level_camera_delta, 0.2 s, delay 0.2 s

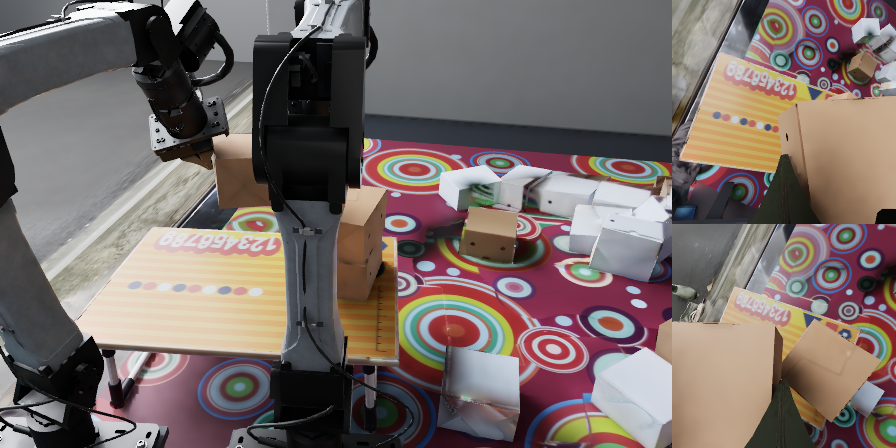R -44 333 797, -28 87 40, 94 17 28, 0. L -187 340 767, 14 86 49, 96 -24 15, 0. Camera 579, 0 50 86, 100 0 0

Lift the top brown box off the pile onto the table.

R449500498497480508500 L477493486502486496500
